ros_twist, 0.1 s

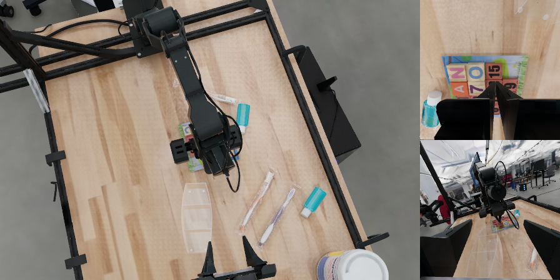R 26 -216 185, 11 99 -1, 95 -11 -28, 80. L 52 51 38, -1 3 -100, -100 2 1, 0. Camera -28 -254 1156, 9 28 -96, 96 -29 0

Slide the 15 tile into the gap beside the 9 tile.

right_twist: {linear: {x: 0.000, y: 0.000, z: 0.000}, angular: {x: 0.00, y: 0.00, z: 0.00}}
right_gripper: {position: 0.080}
left_twist: {linear: {x: 0.012, y: -0.025, z: -0.032}, angular: {x: 0.00, y: 0.00, z: 0.00}}
left_gripper: {position: 0.000}
